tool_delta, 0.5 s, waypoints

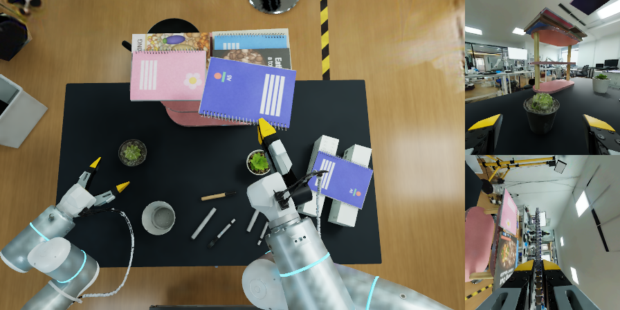R 62 659 187, -40 7 91, 4 -99 10, 10. L -415 1113 152, 61 24 76, 78 0 -62, 121. Camera 1207, 0 98 18, 100 0 0

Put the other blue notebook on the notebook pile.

R343441459489475507490 L500500499500500500501
